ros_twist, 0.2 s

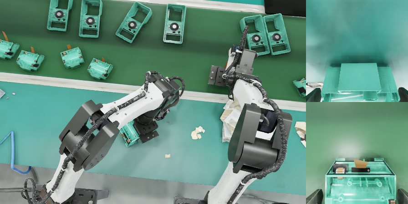R 493 -298 23, 52 -3 -86, -6 -100 0, 94. L 250 28 36, -26 34 -91, -80 -59 1, 94. Camera 66 -42 865, 33 2 -94, 9 -100 1

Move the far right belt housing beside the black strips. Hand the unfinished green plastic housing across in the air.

right_twist: {linear: {x: -0.001, y: -0.001, z: -0.003}, angular: {x: -0.01, y: 0.01, z: 0.00}}
right_gripper: {position: 0.087}
left_twist: {linear: {x: -0.001, y: 0.000, z: -0.002}, angular: {x: 0.01, y: -0.01, z: 0.00}}
left_gripper: {position: 0.088}
